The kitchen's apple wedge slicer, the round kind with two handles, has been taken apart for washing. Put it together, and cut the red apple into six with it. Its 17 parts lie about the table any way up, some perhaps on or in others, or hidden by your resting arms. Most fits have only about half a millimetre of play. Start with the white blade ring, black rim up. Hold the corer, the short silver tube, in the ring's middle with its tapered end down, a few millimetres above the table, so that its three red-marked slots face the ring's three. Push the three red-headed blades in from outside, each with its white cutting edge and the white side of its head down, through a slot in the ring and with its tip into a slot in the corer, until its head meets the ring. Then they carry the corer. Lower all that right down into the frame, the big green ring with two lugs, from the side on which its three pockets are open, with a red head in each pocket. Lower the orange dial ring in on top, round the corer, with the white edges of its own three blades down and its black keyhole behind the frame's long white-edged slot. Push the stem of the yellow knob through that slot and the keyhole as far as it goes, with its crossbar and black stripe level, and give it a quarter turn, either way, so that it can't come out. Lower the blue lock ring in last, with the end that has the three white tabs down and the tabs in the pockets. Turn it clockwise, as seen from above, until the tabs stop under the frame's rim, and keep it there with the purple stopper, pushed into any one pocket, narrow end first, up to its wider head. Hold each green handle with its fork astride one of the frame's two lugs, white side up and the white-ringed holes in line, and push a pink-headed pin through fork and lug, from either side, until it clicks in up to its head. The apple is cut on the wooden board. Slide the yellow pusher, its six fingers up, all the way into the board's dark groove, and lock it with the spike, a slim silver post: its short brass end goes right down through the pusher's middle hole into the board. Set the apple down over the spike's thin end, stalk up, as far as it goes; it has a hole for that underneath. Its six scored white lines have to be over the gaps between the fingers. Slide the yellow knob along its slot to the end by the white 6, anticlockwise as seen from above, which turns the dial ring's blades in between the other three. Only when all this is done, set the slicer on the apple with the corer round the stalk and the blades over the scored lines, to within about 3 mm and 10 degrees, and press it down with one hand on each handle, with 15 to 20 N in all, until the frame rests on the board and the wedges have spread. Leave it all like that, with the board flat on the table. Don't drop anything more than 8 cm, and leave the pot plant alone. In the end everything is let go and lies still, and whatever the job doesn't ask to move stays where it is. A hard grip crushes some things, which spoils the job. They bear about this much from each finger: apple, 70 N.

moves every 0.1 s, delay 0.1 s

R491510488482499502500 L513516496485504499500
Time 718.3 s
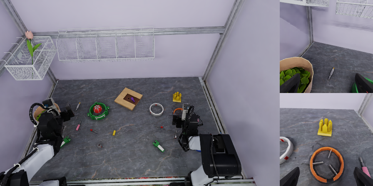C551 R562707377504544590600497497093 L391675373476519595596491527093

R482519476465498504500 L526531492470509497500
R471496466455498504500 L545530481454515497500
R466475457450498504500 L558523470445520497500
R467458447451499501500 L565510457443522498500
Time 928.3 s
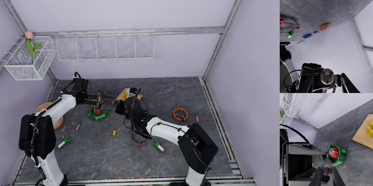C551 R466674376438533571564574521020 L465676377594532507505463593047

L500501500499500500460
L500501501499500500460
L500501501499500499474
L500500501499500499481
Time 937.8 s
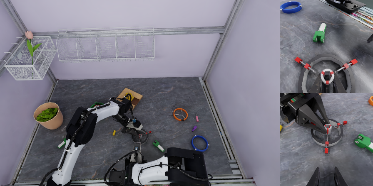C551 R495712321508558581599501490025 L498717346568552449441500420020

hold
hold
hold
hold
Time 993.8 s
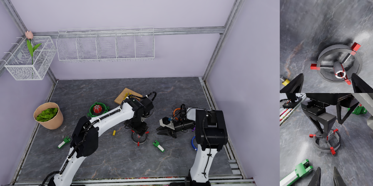C551 R522709348409542493492500600022 L493712351501600501579500439081

L497522498499500502500
L497520498
L498516499
L497515498
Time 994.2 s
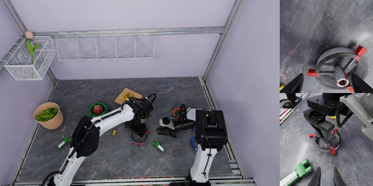C551 R522709348409542493492501600022 L493716351501600501579500439081

L497511498
L497511498
L497511498
L497508498
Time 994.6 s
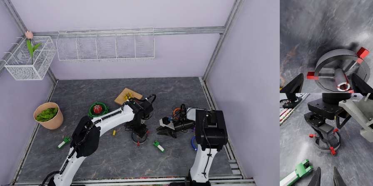C551 R522709348409542493492501600022 L493718351501600501579500439081

L499506499
L499505499
L499504500
L499504500
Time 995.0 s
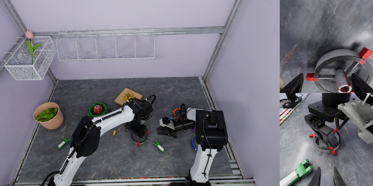C551 R522709348410542493492500600022 L492718351500600501579500439081

L499504499
L499504499
L499503499
hold
hold
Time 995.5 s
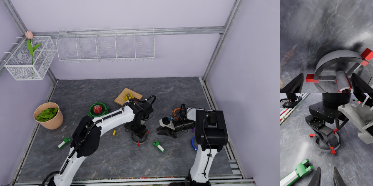C551 R522709348410542493492501600022 L492719351500600501579501439081

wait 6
L500500500500500500493
L500499500500500500493
hold
hold
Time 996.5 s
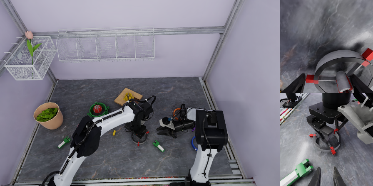C551 R522709348410542493492501600022 L492719351500600500579501439075

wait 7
L501499500500500500493
L501500500500500500493
hold
hold
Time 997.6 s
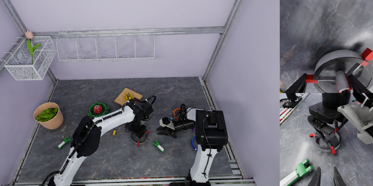C551 R522709348410542493492501600022 L492719351499600501579501439069

hold
hold
hold
hold
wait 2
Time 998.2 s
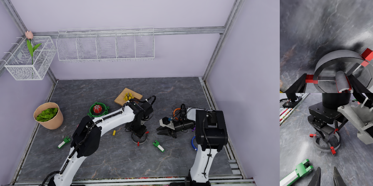C551 R522709348410542493492501600022 L492719351499600500579501439069

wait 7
L500500501500509500500
L501499502500518500500
L502499503500523500500
L502499504500525500500
L501499503500522501500
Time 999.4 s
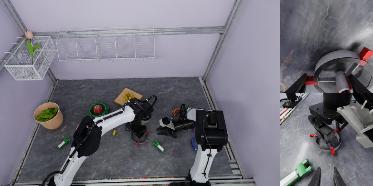C551 R522709348410542493492501600022 L493719351500600501571501430069

L501499503500518501500
L500499502500513501500
L498499501500508501500
L497499500500505501500
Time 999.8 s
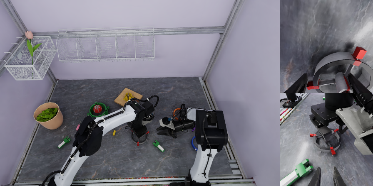C551 R522709348410542493492500600022 L494720352500600501560501420069

L497499500500504501500
L497499500500503501500
L497499500
L497499500
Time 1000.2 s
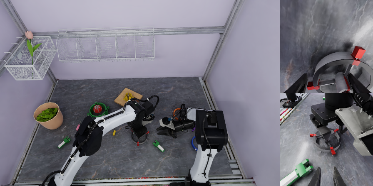C551 R522709348410542493492500600022 L494720352500600501558501419069

L497499500
L498499500
L498499500
hold
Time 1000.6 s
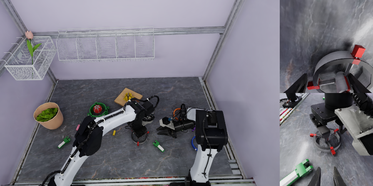C551 R522709348410542493492500600022 L494720352499600501557501418069

hold
hold
L499499500500498500511
L499499500500496499511
L499499499499489499508
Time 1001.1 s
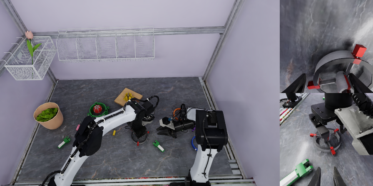C551 R522709348410542493492500600022 L493720352499600501557502418076

L499499498499483498500
L500499498499480498500
L500498497499479497500
L501496498500481497500
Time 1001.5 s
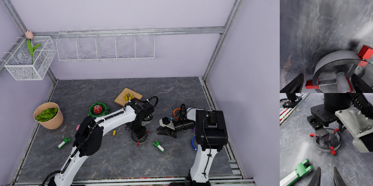C551 R522709348410542493492500600022 L492721351497600500566502425081

L500495498500484497500
L502493500501489496500
L503493500501492496500
L504493501501495496500
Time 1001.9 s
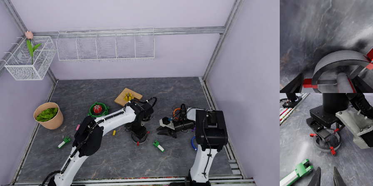C551 R522709348410542493492500600022 L491721350496600499574502433081

L504493501501496496500
L504493501501496496500
L504492501501496496500
L504493502501497496500
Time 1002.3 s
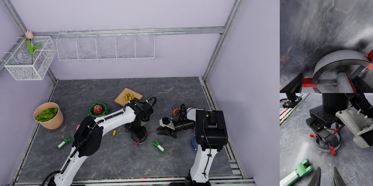C551 R522709348410542493492500600022 L491721350497600499576502435081

L504493502501498497500
L503494502
L502496501
L501498501
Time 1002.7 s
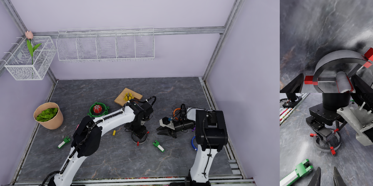C551 R522709348410542493492500600022 L492720351498600500577501437081

L501498501
L501498500
L501498500
L501498500
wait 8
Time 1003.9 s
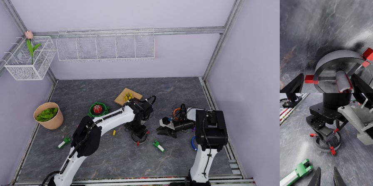C551 R522709348410542493492500600022 L492720351499600500578501437081

hold
L500501500500501500493
L500501500500501500493
hold
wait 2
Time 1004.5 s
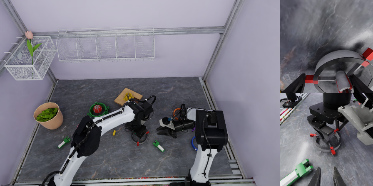C551 R522709348410542493492500600022 L492719351500600500578501437075

hold
hold
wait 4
L500500500500500500492
L500500500500500500492
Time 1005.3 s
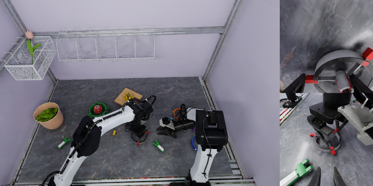C551 R522709348410542493492500600022 L492719351500600500577501436073

hold
hold
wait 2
L500500500500500500495
L500501500500500500495
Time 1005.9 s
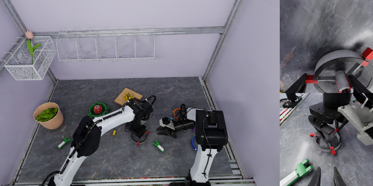C551 R522709348410542493492500600022 L492719351500600500577500436068

L500500500500500500495
L500500500500500500506
hold
L500501500500500500504
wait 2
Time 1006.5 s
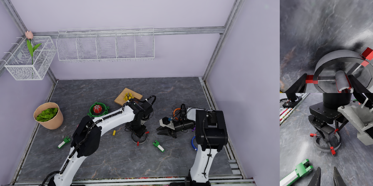C551 R522709348410542493492500600022 L492719351500600500577500436068

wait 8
L500500500500506500500
L500500500500512501500
L500501501500515501500
L501500502500515501500
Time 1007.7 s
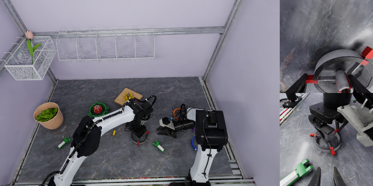C551 R522709348410542493492500600022 L492719351500600501573500432068

L501500502499515501500
L501501502499515501500
L500502501499514502500
L500504501499512502500
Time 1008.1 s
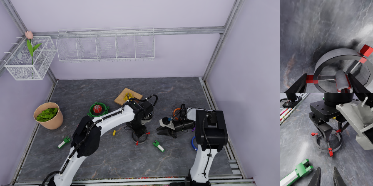C551 R522709348410542493492500600022 L493718352502600502563500422068

L500505500499508502500
L499506500498504502500
L499506500498502502500
L499506500498501502500
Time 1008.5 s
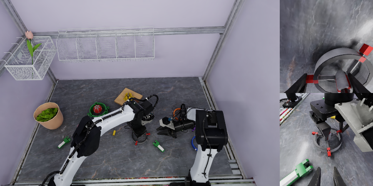C551 R522709348410542493492500600022 L494718352502600502557501418067

L499506500498501502500
L499507499498500502500
L498507499
L498505499
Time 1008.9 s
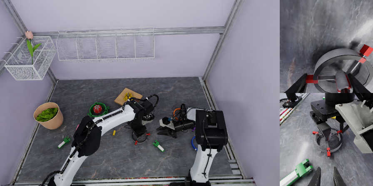C551 R522709348410542493492500600022 L494718352501600501556501417067

L499502500
L499502500
L499502500
L499502500
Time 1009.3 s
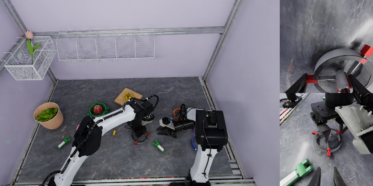C551 R522709348410542493492500600022 L494719352501600501556500417067

L499502500
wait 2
R495507505502499501505
R490515509504499502505
R486519506502498502500
R485523501498497502500
R490517499497499502500
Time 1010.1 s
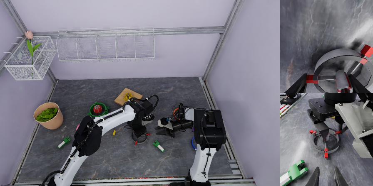C551 R520712350410543492490496599026 L493719352501600500556500417067

R495511499497500502500
R498506500498501503500
R498504500497501503500
R498504499497501502500
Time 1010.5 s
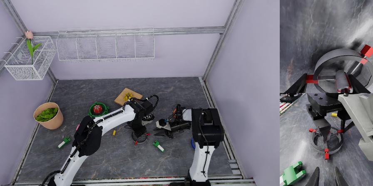C551 R518714349410543491489496599026 L493719352501600500556500417067

R498505499497501502500
R498504499497500502500
R499503499
hold
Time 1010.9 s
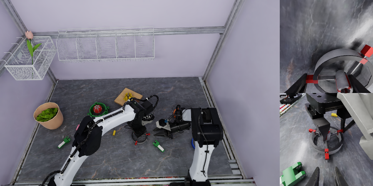C551 R518716349409541491489499599026 L493719352501600500556500417067

hold
R500497501
R500498501
R500498501
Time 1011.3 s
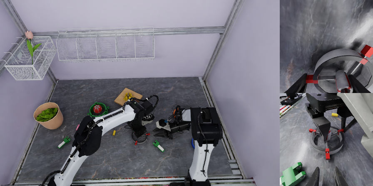C551 R518716349409540490489500599026 L493719352501600500556500417067

hold
hold
hold
hold
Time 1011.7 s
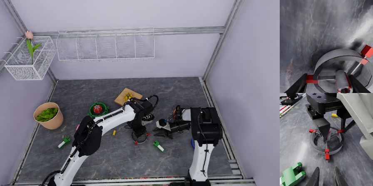C551 R518715349409540490489499599026 L493719352501600500556500417067

R493503502500501503500
R487506505500501506500
R485508504500501505500
R487510501499501503500
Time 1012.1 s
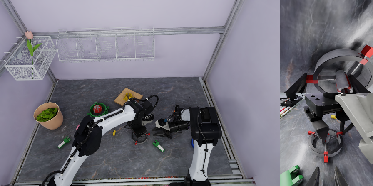C551 R516716350408538490489499599026 L493719352501600500556500417067

R490508498
R492507496499501501500
R494505496
R497503499
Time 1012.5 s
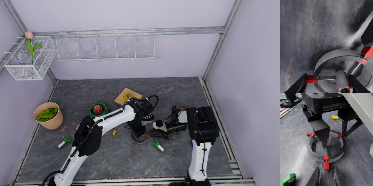C551 R512718349408536489488500599026 L493719352501600500556500417067

hold
hold
hold
hold
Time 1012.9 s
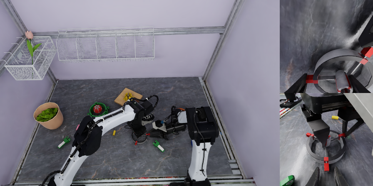C551 R512718349407536489489500599026 L493719352501600500556500417067

R500501499500500500474
R500500500501500500474
R500499500501500500490
R500499500500500500494
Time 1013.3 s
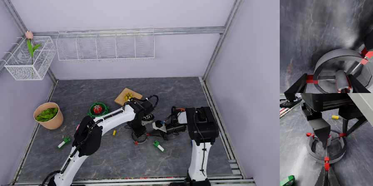C551 R512719349407536490489500599007 L493719352501600500556500417067

R500499500500500500494
R500499500500500500494
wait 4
R500500500500500498494 L501500500500499499500
R501500500500500497494 L503499500500498498500
R501500500500500496494 L503499501500497497500
R501500500501500495494 L503499501500496496500
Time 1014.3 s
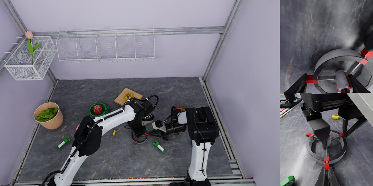C551 R512719349407536490489501599007 L493719352501600500557500418067

R501500500501500495494 L503499501500496496500
R501500500501500495494 L503499501500496495500
R501500500502500495494 L502498501500496495500
R501499500502500496494 L501498501499496495500
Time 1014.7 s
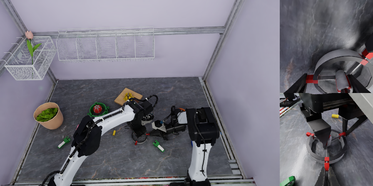C551 R512718349408539490490501599007 L494719352502600501559499419067

R501499500502500497494 L501498500499497496500
L501498500499497497500
L501498500499498498500
hold
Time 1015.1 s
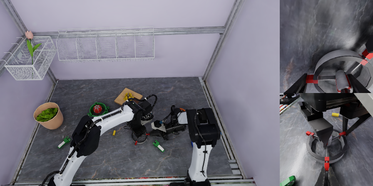C551 R512718349410541490490500599007 L494719352504600501560498420067

hold
hold
hold
hold
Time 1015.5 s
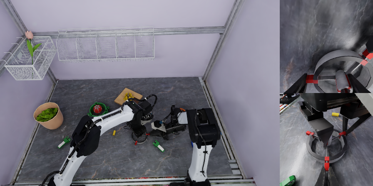C551 R512718349410542491490500599007 L494719352504600501560498420067

hold
L500498500
L500497500
L500497500
L500496500
L500495500
L500495500
L501495500
L500495500
L500495500
L501495500
L501495500
L500495500
L501494500
L501495500
L500494500
L500494500
L500493500
L500493500
L500493500
L500492500
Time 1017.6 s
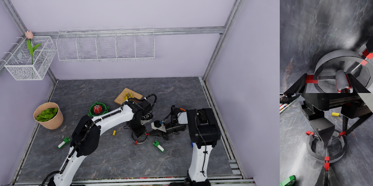C551 R512718349410542491490500599007 L494719352505600500561497421067

L501492500
L501492501
L503493503
L504494504502500497500
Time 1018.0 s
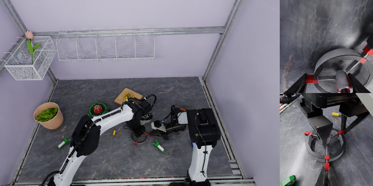C551 R512718349410542491490500599007 L493719351504600498561496421067

L505494504502500497500
L505494504503500498500
L504494504503500498500
L504495504503500498500
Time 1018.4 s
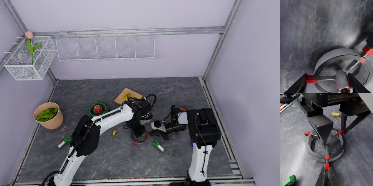C551 R512718349410542491490500599007 L493719351504600498561496421067

L503496503
L503496502
L501496502
L500497501
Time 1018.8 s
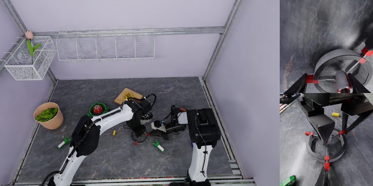C551 R512718349410542491490500599007 L493718352505600499561496421067

L499498500
hold
hold
hold
